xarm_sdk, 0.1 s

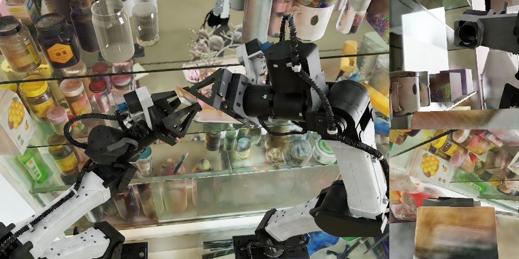R 129 -53 599, 52 75 -41, 26 -60 -76, 94. L 156 -14 571, 24 -81 53, -95 -32 -7, 43. Camera -311 6 1058, 62 -4 -78, -7 -100 -1
right.set_servo_cartesian([129.3, -52.9, 598.6, -118.6, -30.2, -19.6])
right.set_gripper_position(849)
left.set_servo_cartesian([155.8, -13.7, 571.4, -7.2, -57.8, 114.8])
left.set_gripper_position(387)

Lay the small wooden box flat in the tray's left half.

right.set_servo_cartesian([134.3, -46.2, 600.4, -117.7, -30.6, -20.0])
right.set_gripper_position(850)
left.set_servo_cartesian([155.9, -13.7, 571.4, -7.2, -57.8, 114.8])
left.set_gripper_position(297)
